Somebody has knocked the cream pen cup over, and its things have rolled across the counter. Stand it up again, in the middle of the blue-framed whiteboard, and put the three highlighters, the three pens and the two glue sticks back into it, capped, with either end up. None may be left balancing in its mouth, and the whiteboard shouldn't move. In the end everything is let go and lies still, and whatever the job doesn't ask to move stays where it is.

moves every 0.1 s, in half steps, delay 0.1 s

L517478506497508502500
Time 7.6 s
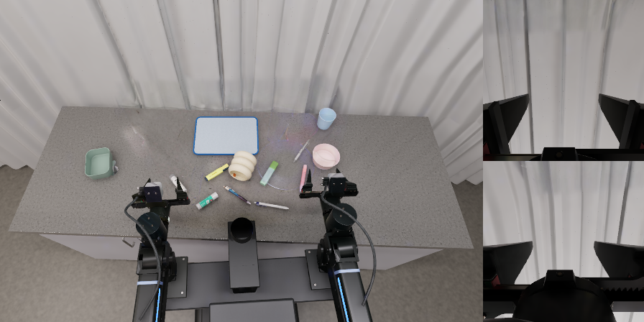C560 R567701359499509600400498499085 L441703354497512599400502497086

L532456512493514504500
L562476525492524507460
L586514534489530509460
L588542533487532510460
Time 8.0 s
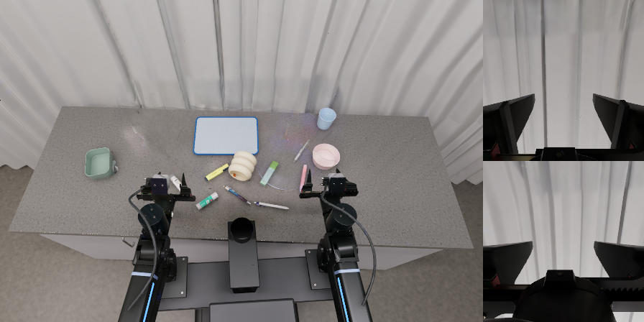C560 R567701359499509600400498499085 L451700357511519598401500511062

L576546533491530508469
L568548530494530506481
L566544527496530505493
L562540525498530504500
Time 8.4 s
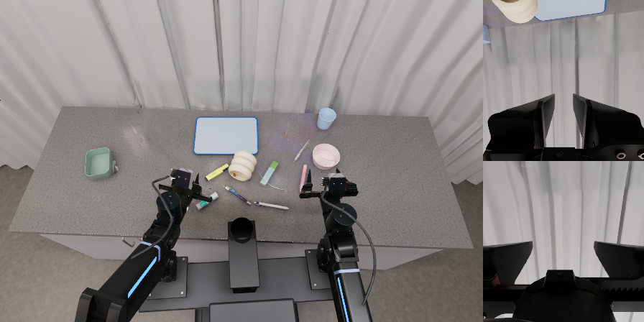C560 R567701359499509600400498499085 L465712362529531591405497531021

L559542524496532505500
L561544527496534505500
L564548528496534505500
L569558528496536505500
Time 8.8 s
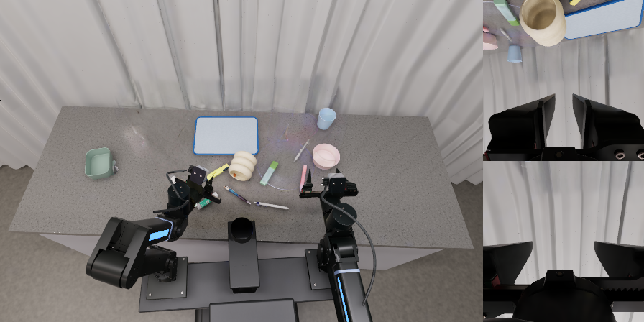C560 R567701359499509600400498499085 L477724367545539580414497551021

L571566529496538505500
L576580528493540504500
L581590530493542504500
L578600527493536504500
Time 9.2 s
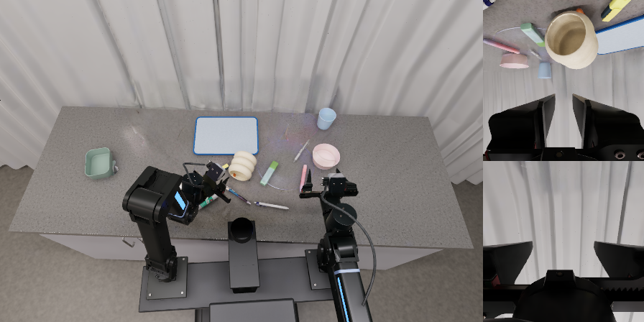C560 R567701359499509600400498499085 L491740373562546564429498570021

L572602526495528503500
L552582519498516501500
L536562514500506500500
L517532506
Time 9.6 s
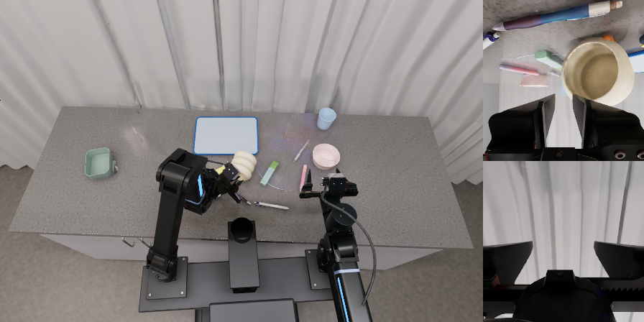C560 R567701359499509600400498499085 L503757378570549552441500580021

L505514502
L498506501
L496508498
L496508498
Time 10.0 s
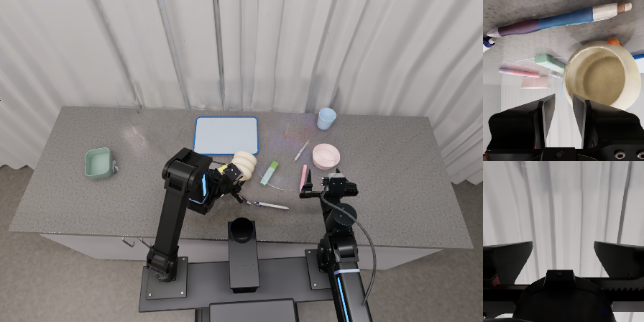C560 R567701359499509600400498499085 L505759379571548552441499581021

L496508498
L496508498
L496504498
hold
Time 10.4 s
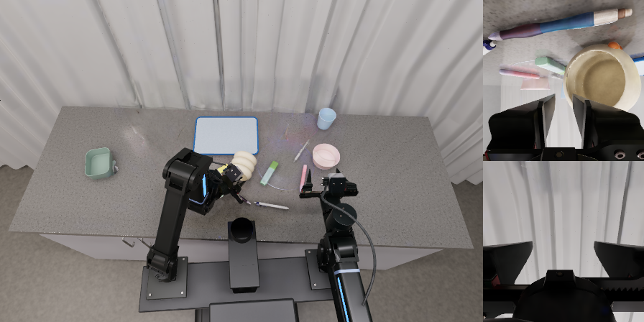C560 R567701359499509600400498499085 L505760378570549552441499581021

hold
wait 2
L509514511
L516526521
L523528521
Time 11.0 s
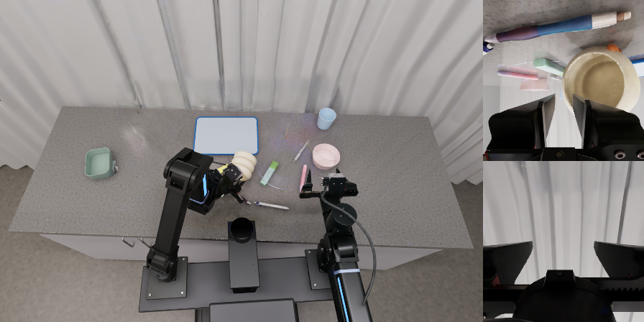C560 R567701359499509600400498499085 L505762380570549552441499580021

L526522517
L525518516
L521518513
L513514506
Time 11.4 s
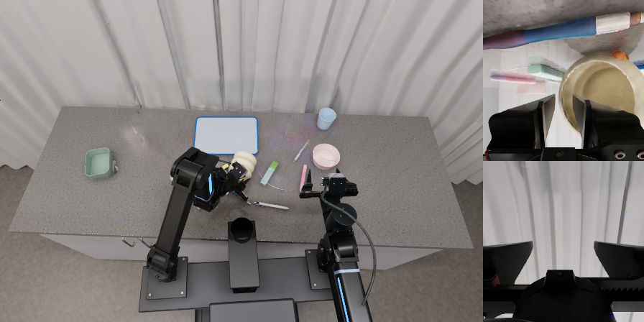C560 R567701359499509600400498499085 L510765384570548553441499580021

L504508500
L501504497498500501480
L501504497498500501480
L501504497498500501493
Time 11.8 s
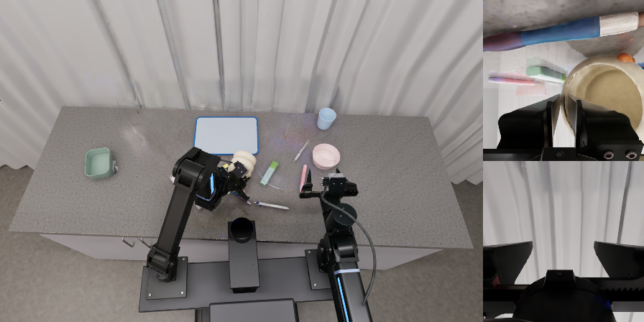C560 R567701359499509600400498499085 L511766384570548553441499580008

L500506496497502502494
L500506496498502501494
L500506496498500501494
L501506497
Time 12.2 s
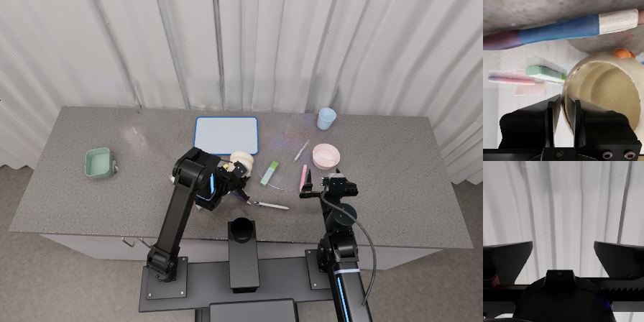C560 R567701359499509600400498499085 L511766385570548553441499580007

L501504497
L501504497
L501504497
L499504498
L499504498
L499504498
L499504498
L499504498
L499504498
hold
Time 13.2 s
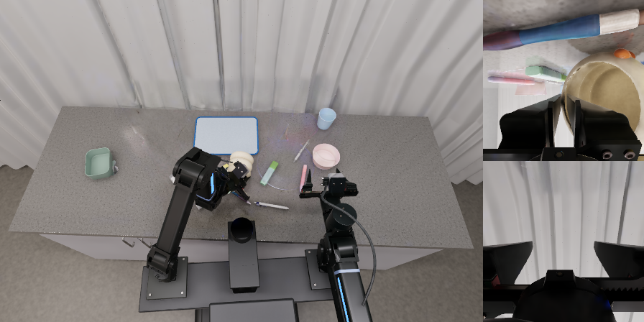C560 R567701359499509600400498499085 L511766385570548553440499580007

L497474502497498499494
L496444505495496498494
L485418538474476483494
L475396578462456469494
L466404602448438456494
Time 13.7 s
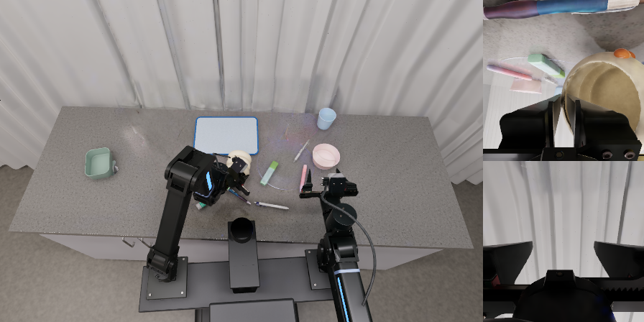C560 R567701359499509600400498499085 L509759387567554551433514573007

L463424601437430450494
L463442597435424447494
L464442599439420445494
L467444599442418443495
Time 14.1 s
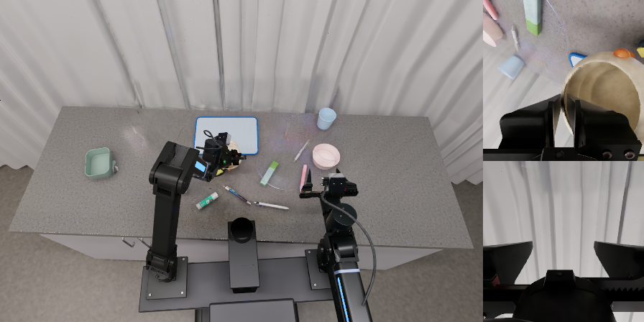C560 R567701359499509600400498499085 L501749404557560556420557520007

L466448602447418443495
L462458604449416442495
L461464605449414442495
L461466610454414443495
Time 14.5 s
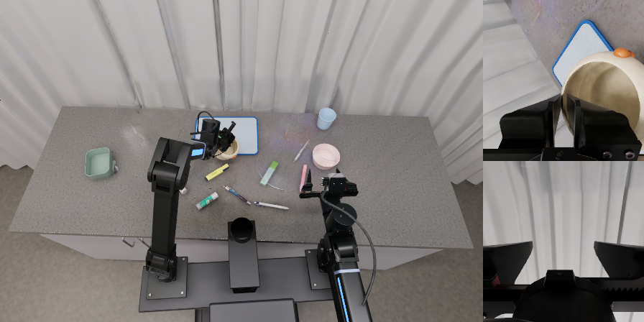C560 R567701359499509600400498499085 L495744422546566559451575455007

L460470612459416448495
L463482606469432458495
L464492599479446466495
L471506587490466478495
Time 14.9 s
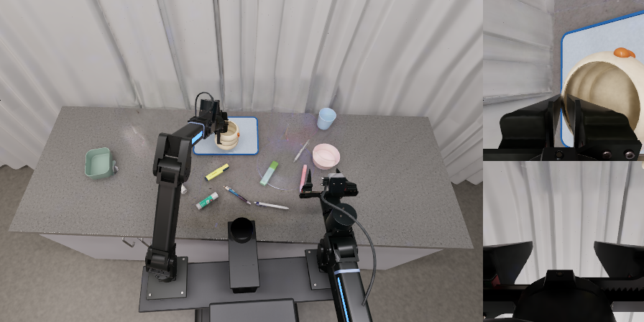C560 R567701359499509600400498499085 L488743441536571560503564423007

L478514579497480486495
L488514560503492494495
L495510544505498497495
L500492532509500500495
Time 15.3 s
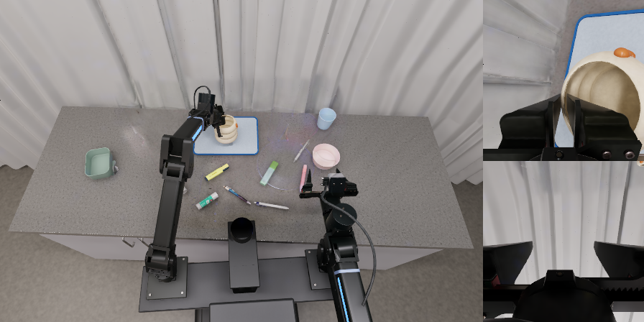C560 R567701359499509600400498499085 L484751452533573559518557420007

L501478522511502499495
L500470521511502499495
L500470521513502499495
L499472519512502500495
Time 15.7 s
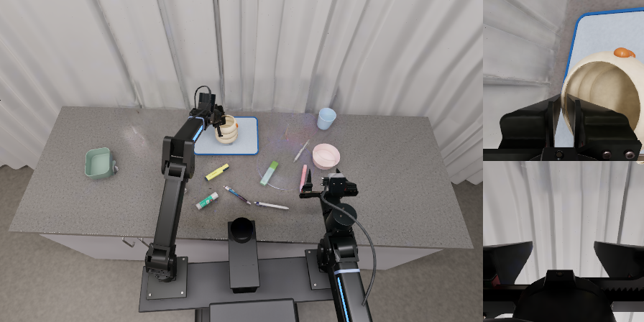C560 R567701359499509600400498499085 L485752453533574559519556419007

L499472519512502500495
L497474515511502499495
L499484510507500501495
L500488504
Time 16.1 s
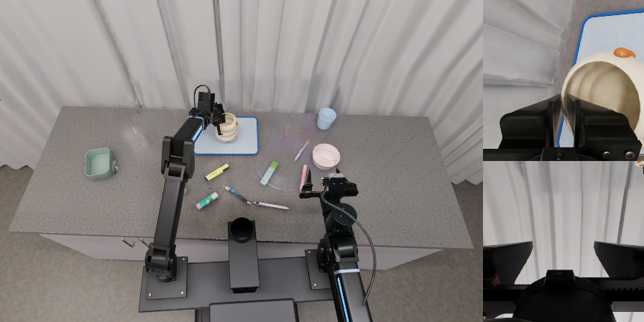C560 R567701359499509600400498499085 L485750455534571561519559421007

L502492503
L501494502
L503496501
hold
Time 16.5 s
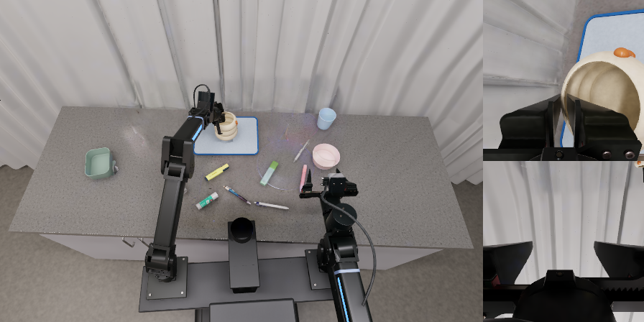C560 R567701359499509600400498499085 L484749455534571562518560422007

hold
hold
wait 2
L500510500508506502495
L500520500515512506495
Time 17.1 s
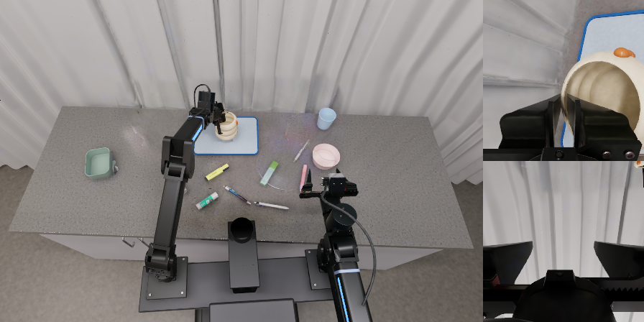C560 R567701359499509600400498499085 L485749455533570563518561422007

L501526502513512506495
L501524502512510505495
L500526500505506502495
L498532497
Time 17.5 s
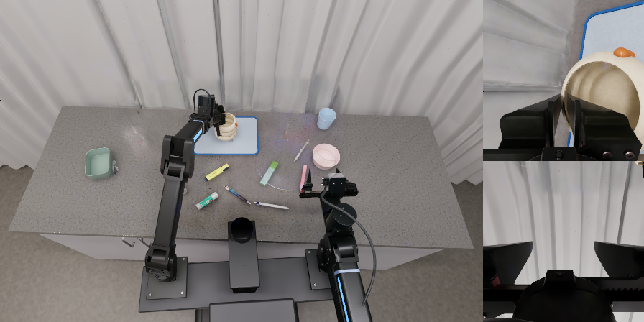C560 R567701359499509600400498499085 L485752456535566567511568427007

L498524497
L499518498
L499512498
L499512498
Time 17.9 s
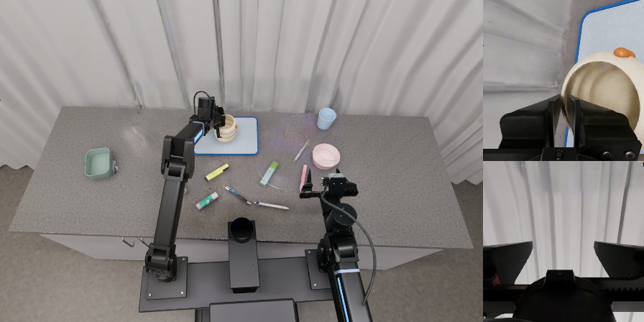C560 R567701359499509600400498499085 L485754456535566566511567427007

L499510498500502500514
L498510497500502500508
L498506497
L496508493
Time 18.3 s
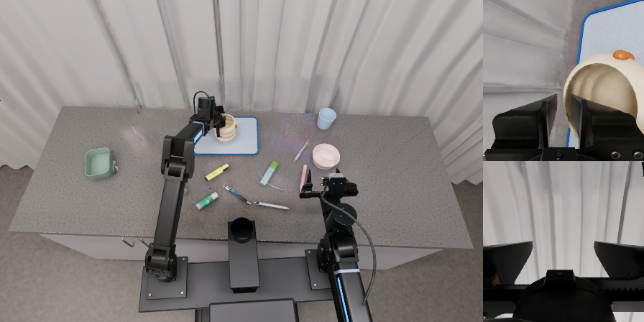C560 R567701359499509600400498499085 L485754456536565567511568428015

L496498489
L493492483
L490476474
L487462468
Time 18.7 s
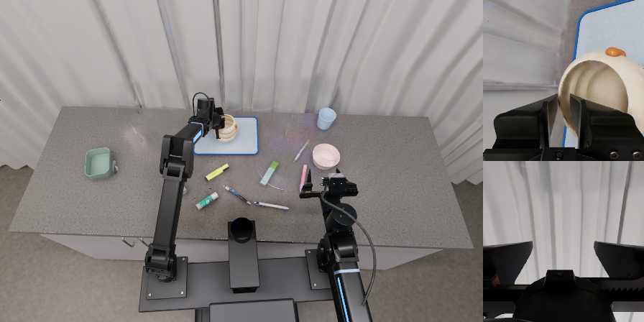C560 R567701359499509600400498499085 L484754453536566566510567427014

L482460444495496498500
L474468418488494495500
L468486391477488492500
L467498376472484491500
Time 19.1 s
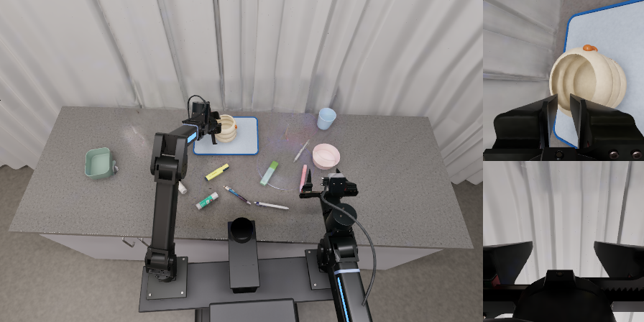C560 R567701359499509600400498499085 L480748440535570562513562423014

L468510366465478490535
L469514364462476489535
L466520363460474490521
L463526362457472490500
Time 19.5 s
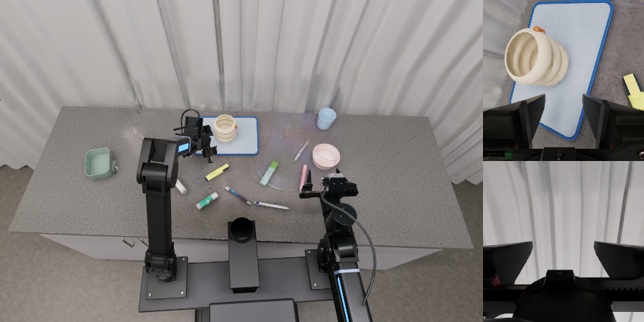C560 R567701359499509600400498499085 L474749414533580550526543414047

L467528360457472492500
L467530358457472492500
L469534357459474493500
L467536358462474494500
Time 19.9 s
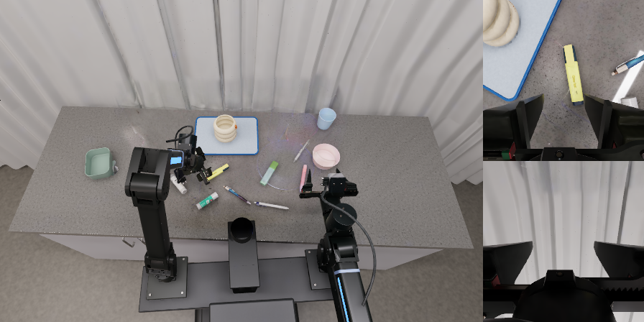C560 R567701359499509600400498499085 L468754388530590533542519411049

L471538364469478494500
L474540372475482496500
L480538408485488497500
L487534436493492499500
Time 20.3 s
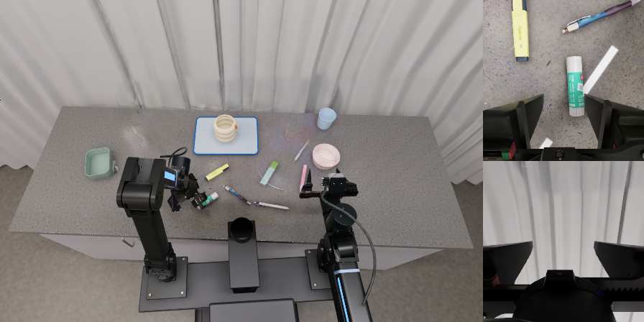C560 R567701359499509600400498499085 L462762363529594519553501415049

L494518469
L497508486
L497500495
L497502490
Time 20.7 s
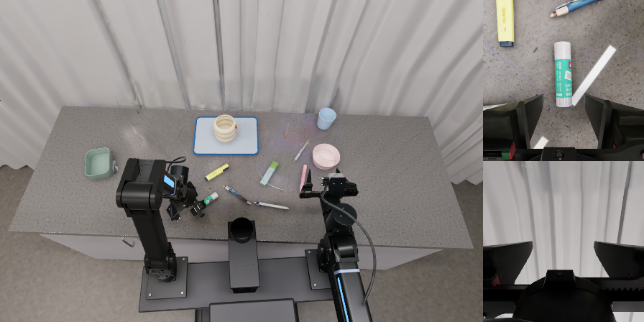C560 R567701359499509600400498499085 L461765358529594520554501416049

L499502489
L499500489
L497500490
L499500494
L498502497
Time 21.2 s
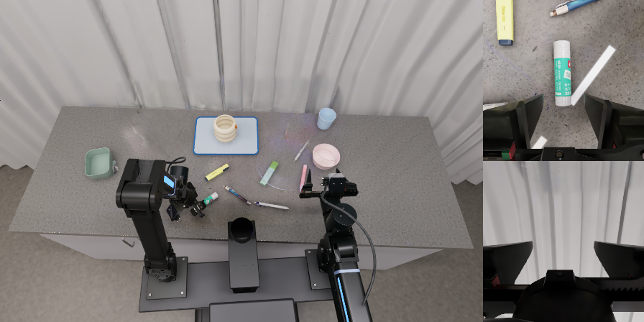C560 R567701359499509600400498499085 L461765358529594519555500416049

hold
hold
R497486506492498502500 L499520498
R495472512485498506500 L498538501
R486476528475498509500 L498546504
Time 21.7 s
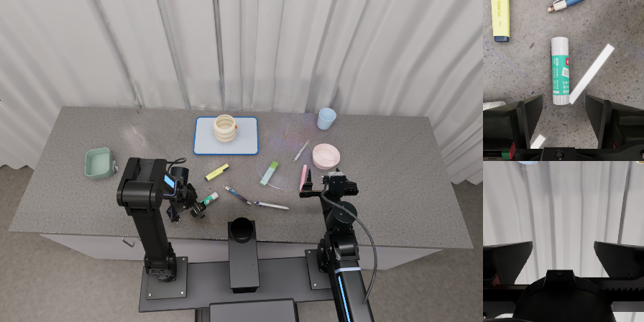C560 R567700359499513599400498499085 L461767357529594517555499416049

R478496542468496513500 L499544507
R476526551461498516467 L499534507
R477540552455500518467 L499524507
R475556553446502519481 L500512509503502498460
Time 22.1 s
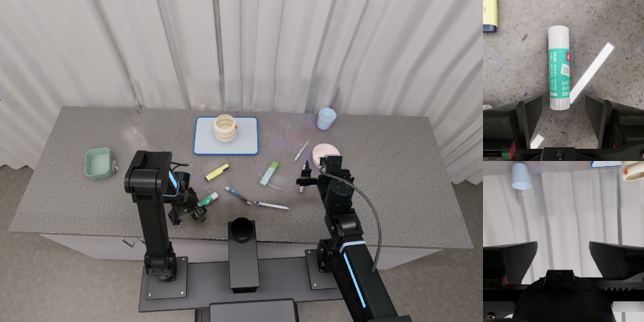C560 R563702367495536593401489499063 L461775356528594517555499417049

R474566552443502521500 L501504506503502498460
R472574548437504522500 L503500505502502499466
R473576545434506521500 L504500502502502499477
R475576542433510520500 L503500501502502499477
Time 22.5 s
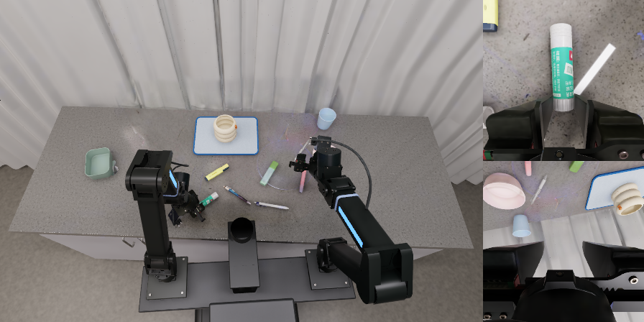C560 R558716379490572568403478509053 L460776357528594518555499417024

R475580537430512519500 L504500502502502499477
R476580534428514515500 L504474502
R477580532429514513500 L503448505
R480580525432516511500 L509420527503504501490
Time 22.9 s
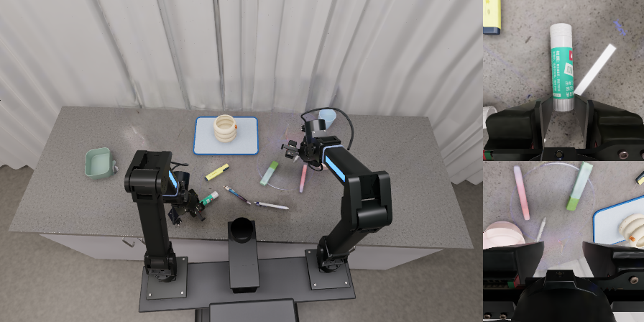C560 R553729387486592536406476525053 L461773358529594519555500417024

R481580523433518508500 L515406547504508502490
R481576520438518505500 L521406573518526515490
R483574514442516503500 L523414586528542525490
R485572513448514502500 L523426597542560541490
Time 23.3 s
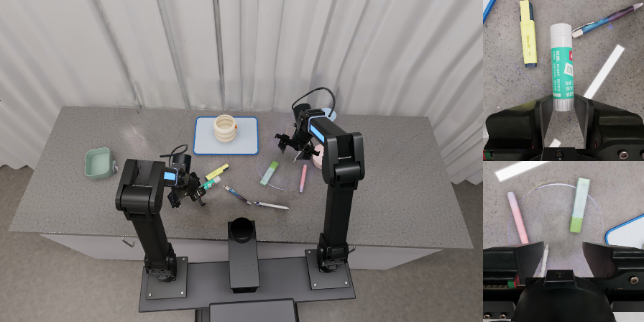C560 R550744395483599501411484542053 L464756370526593525546510412024

R485572513452514500500 L524430604552572551490
R487570510460512498500 L521438605558578561490
R487570505465508499500 L521442610561578567490
R488564502476506498500 L521446614559574572490
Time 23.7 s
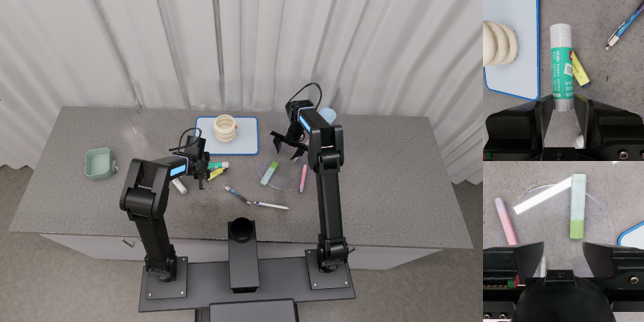C560 R547757402482596479414495551053 L470744389514588545493546412024

R490560499483504498500 L520444617558570578490
R494536494490502499500 L521444622558566582490
R499518489493502499500 L523444625557562585490
R501506490493500499500 L523444630555552588490
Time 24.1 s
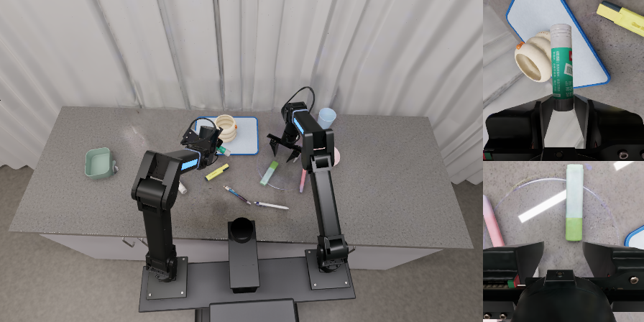C560 R545765404482595473415499553053 L474736409502572570434553447024

R501506490493500499500 L525442633553546589490
R501508486493500499500 L526448630546534582490
R502510483493500499500 L524456627540526574490
R502508487495500498500 L517470599529516555490
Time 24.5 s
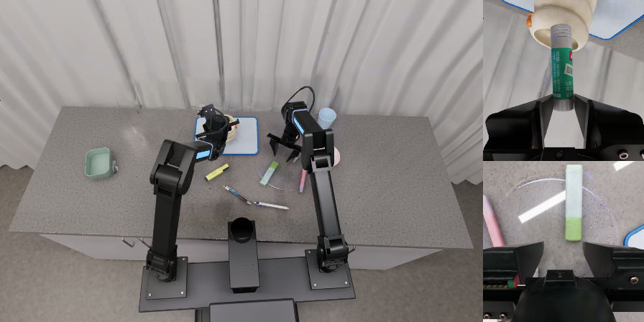C560 R545765404482594473415499553053 L480730434493547588404520482024

R500504496 L510480570522508538490
R501502497 L506484538513502518490
L501486518508500507490
L500486509
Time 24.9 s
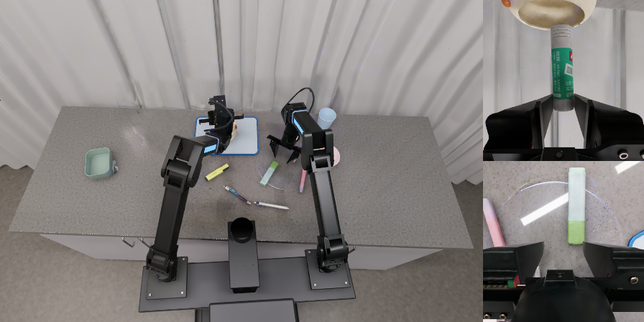C560 R545766403482594471415500553053 L482728445490537592401499490024

L501490506
L501490506
L501490506
L501492506
